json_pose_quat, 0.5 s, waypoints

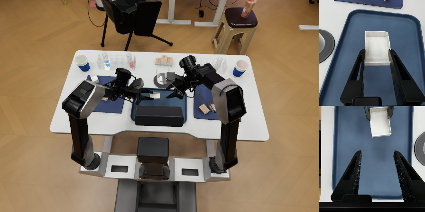R 306 -58 139, 1 67 -74, 100 -2 0, 46. L 312 28 97, 8 -92 -38, -100 -9 1, 32. Camera -177 -21 909, 47 1 -88, 2 -100 1
{"right": {"position": [0.306, -0.058, 0.139], "rotation": [0.251, -0.666, -0.654, -0.256], "gripper": 0.046}, "left": {"position": [0.312, 0.028, 0.097], "rotation": [0.379, 0.613, -0.558, 0.410], "gripper": 0.032}}

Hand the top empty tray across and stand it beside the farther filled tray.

{"right": {"gripper": 0.047}, "left": {"position": [0.305, 0.012, 0.097], "rotation": [0.395, 0.590, -0.584, 0.392], "gripper": 0.030}}
